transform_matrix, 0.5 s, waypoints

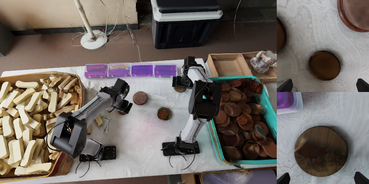R 373 -303 43, 16 -3 -99, -21 -98 0, 94. L 252 91 60, 16 -9 -98, -47 -88 0, 94. Camera -86 -7 872, 47 -1 -88, -6 -100 -2
right matrix: 0.964 -0.211 0.159 0.373 -0.209 -0.977 -0.032 -0.303 0.162 -0.002 -0.987 0.043; gripper: 0.094
left matrix: 0.868 -0.470 0.163 0.252 -0.462 -0.883 -0.087 0.091 0.185 0.001 -0.983 0.060; gripper: 0.094

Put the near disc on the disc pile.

right matrix: 0.964 -0.214 0.159 0.374 -0.211 -0.977 -0.036 -0.302 0.163 0.001 -0.987 0.027; gripper: 0.095
left matrix: 0.921 -0.336 0.198 0.239 -0.328 -0.942 -0.070 0.137 0.210 0.000 -0.978 0.118; gripper: 0.095
